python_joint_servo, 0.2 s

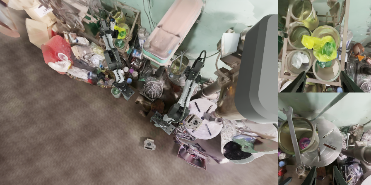R joints 16 94 92 -50 2 2, 418 -125 700, 58 13 -80, 22 -97 0, 30. L joints 59 99 80 -30 25 25, 298 597 652, 67 29 -68, 41 -91 1, 60. Camera -171 -114 1680, 19 17 -97, 67 -74 0
right.servo_j([0.278, 1.645, 1.598, -0.879, 0.027, 0.042])
right.gripper.move(0.030)
left.servo_j([1.030, 1.728, 1.405, -0.532, 0.439, 0.435])
left.gripper.move(0.060)

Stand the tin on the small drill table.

finish()
